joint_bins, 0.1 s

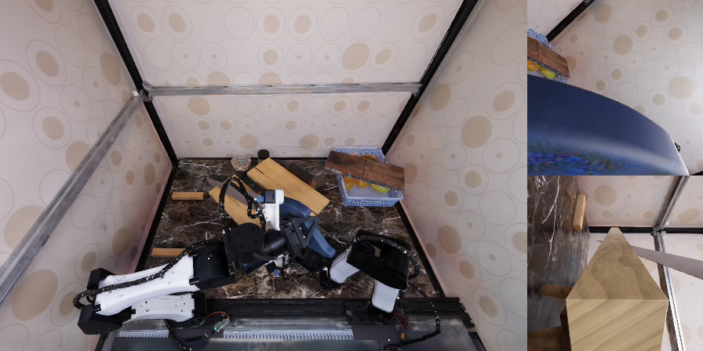R joints 59 106 23 84 8 -91, 236 47 139, 63 78 1, -1 -1 100, 19. L joints -77 60 64 -5 -18 -53, 134 -37 420, 52 -86 -3, -51 -33 80, 28. Camera -121 74 891, 65 0 -76, -1 -100 -1

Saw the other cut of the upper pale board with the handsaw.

128 128 128 128 128 128 0 148 122 118 133 148 128 0
